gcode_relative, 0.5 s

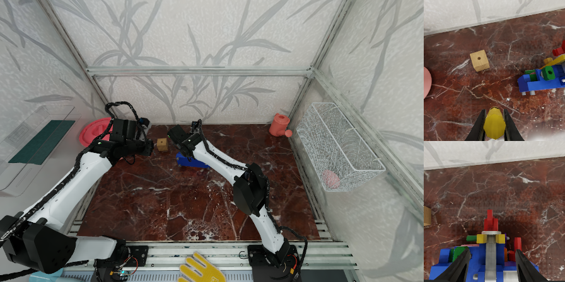R 439 19 167, 69 -8 -72, -13 -99 -1, 54. L 391 217 231, 66 -15 -74, -22 -97 -1, 17. Camera -53 -57 797, 64 0 -77, 0 -100 0

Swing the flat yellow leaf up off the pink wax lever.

T1 G91 G1 X0.4 Y0.8 Z0.3 A-0.2 B0.0 C-0.3 S54.6
T2 G91 G1 X0.0 Y0.0 Z0.0 A0.0 B0.0 C0.0 S11.2
